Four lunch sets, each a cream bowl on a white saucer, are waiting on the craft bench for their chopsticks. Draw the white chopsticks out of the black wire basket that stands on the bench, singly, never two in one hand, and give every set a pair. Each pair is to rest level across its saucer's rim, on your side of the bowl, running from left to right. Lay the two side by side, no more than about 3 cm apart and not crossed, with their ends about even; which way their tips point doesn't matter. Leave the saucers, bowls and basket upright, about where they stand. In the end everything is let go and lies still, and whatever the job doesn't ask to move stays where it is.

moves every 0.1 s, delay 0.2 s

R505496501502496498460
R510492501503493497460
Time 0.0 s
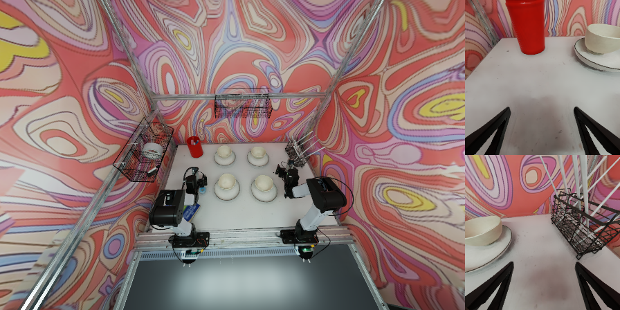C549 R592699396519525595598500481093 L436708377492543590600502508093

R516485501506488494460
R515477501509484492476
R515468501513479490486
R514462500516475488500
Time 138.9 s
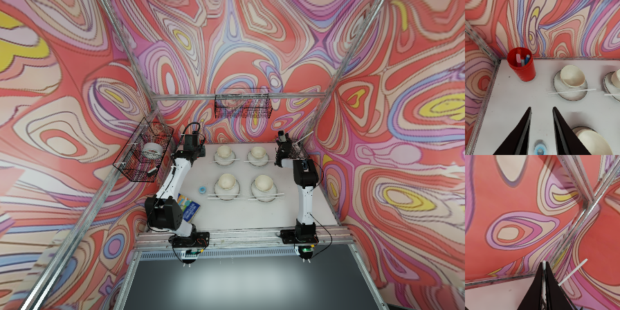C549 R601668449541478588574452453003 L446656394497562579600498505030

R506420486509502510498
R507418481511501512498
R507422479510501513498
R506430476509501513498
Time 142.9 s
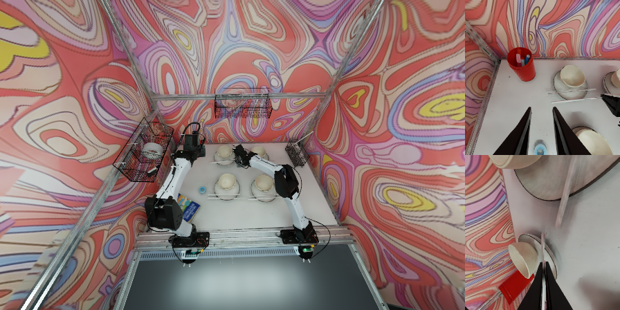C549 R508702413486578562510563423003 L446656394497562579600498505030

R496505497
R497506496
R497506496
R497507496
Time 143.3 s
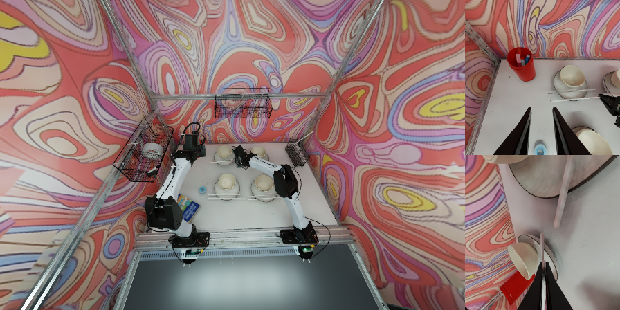C549 R508703413485577562509564423003 L446656394497562579600498505030

R498507496
R498507496
R498507495
R499507495
R498507495
R499507495
R499506496
R499506496
R498513501
R497518504
R497518505
R497515507500499499498
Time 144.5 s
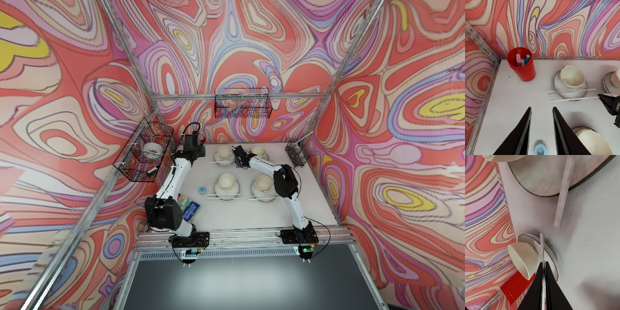C549 R507705414485577562509563423003 L446656394497562579600498505030

R497506510
R497500512503499500498
R497500511503499500498
R498501509
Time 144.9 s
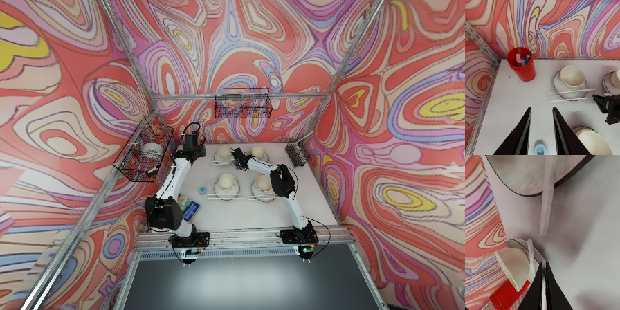C549 R506711414486578560510562422003 L446656394497562579600498505030

R499502508
R499503509
R500501508
R500500508
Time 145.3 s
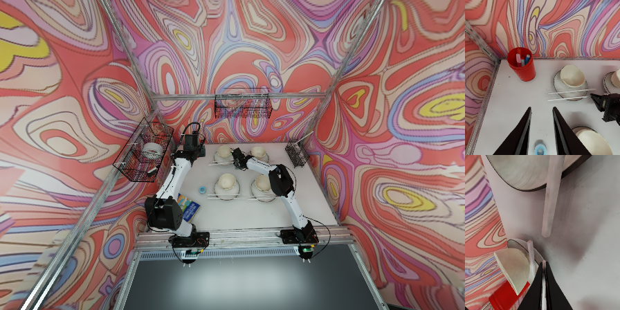C549 R505712415486578561510562422003 L446656394497562579600498505030

R501498506
R500498506
R501498505
R501498505
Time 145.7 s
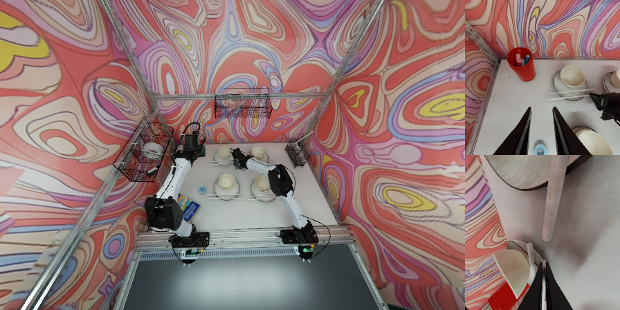C549 R505713416485578561510562422003 L446656394497562579600498505030

R501498504
R501498504
R501498504
R501498504
R501498504
R501499504
R500499503
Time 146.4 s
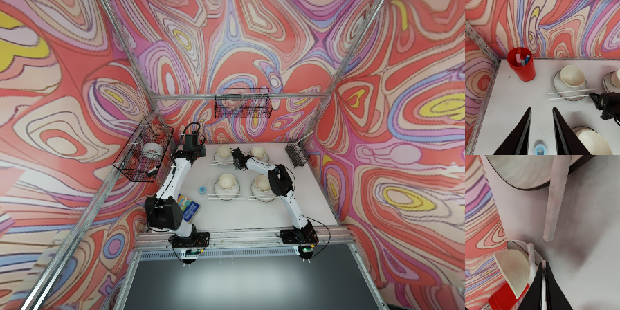C549 R505713417485578561510563423003 L446656394497562579600498505030

R500499502
hold
hold
hold
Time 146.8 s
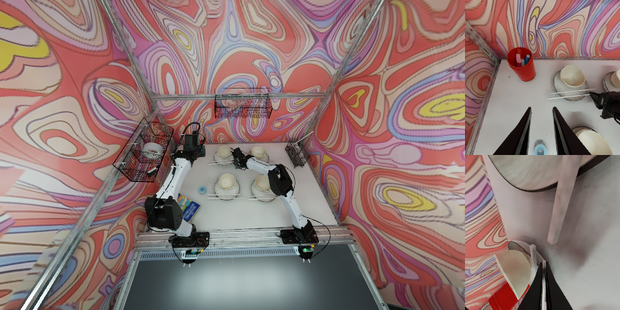C549 R505712418485577562511563423003 L446656394497562579600498505030

R500499500501499500518
R500500500500499500518
R501500500500500500513
hold
R501501499
hold
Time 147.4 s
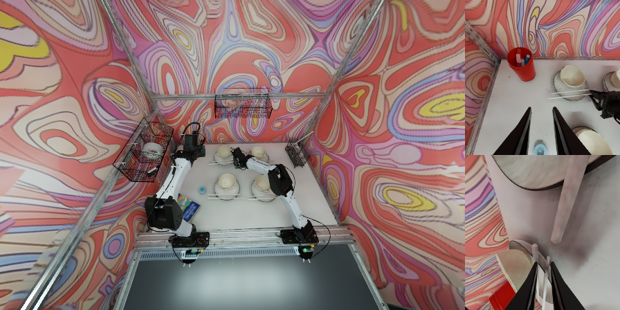C549 R505712418485577562511564424020 L446656394497562579600498505030

R501499498
R501497496
R502486491
R503476486
R510464485500500498500
R517450485501501496500
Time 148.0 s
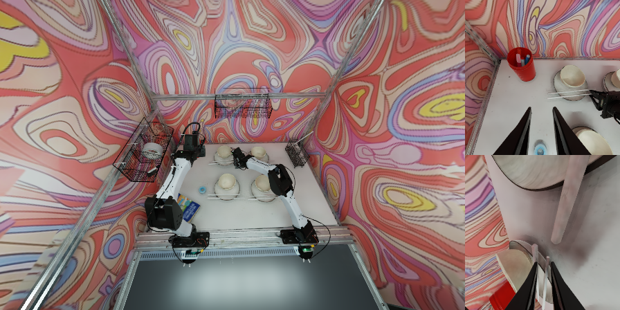C549 R505712418485577562511564424020 L446656394497562579600498505030

R533442488504502492500
R548442492505503487500
R566450497507503482500
R580458502507504478500
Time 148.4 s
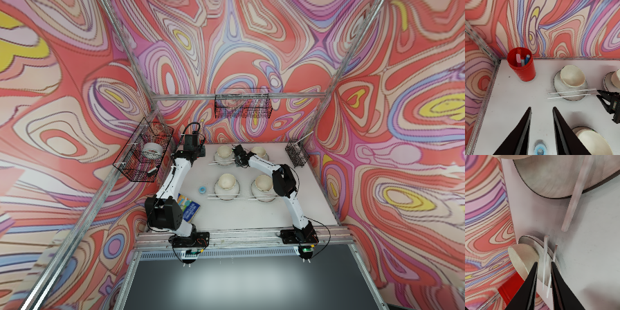C549 R509698416487575564513566426020 L446656394497562579600498505030

R588468504507504476500
R587470507508503475500
R584471507510502476500
R582469509511501477500
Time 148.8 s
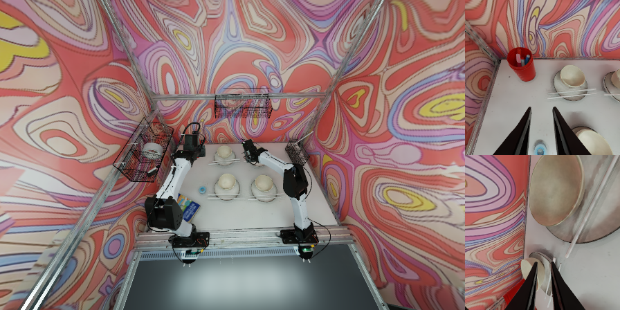C549 R534690419505572569523567429020 L446656394497562579600498505030

R581468510512501478500
R581466511513501478500
R580467510514501478500
R578467509514501478500
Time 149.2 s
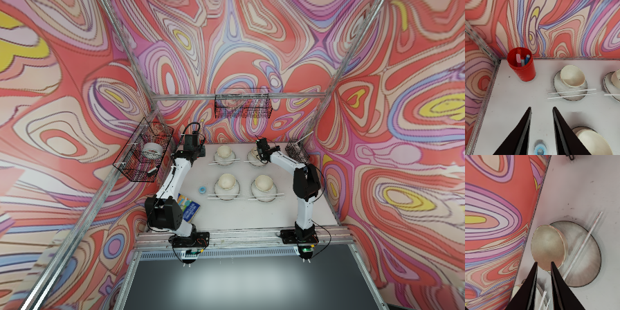C549 R560686423521564574536565433020 L446656394497562579600498505030

R577465509514501478500
R576463510515502477500
R575460509515502477500
R574459509514502477500
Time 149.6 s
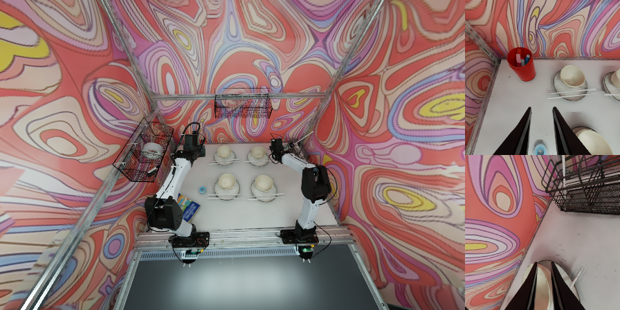C549 R586682427535552578547562438020 L446656394497562579600498505030

R569459509513502478500
R564459510513502479500
R555466511511502481500
R550476512508501483500
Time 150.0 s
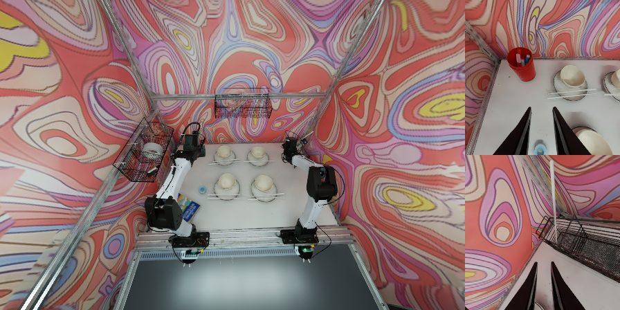C549 R612674431549534580557558441020 L446656394497562579600498505030

R543486516505501486500
R538486519505500488500
R532483520505500490500
R527483520506500492500
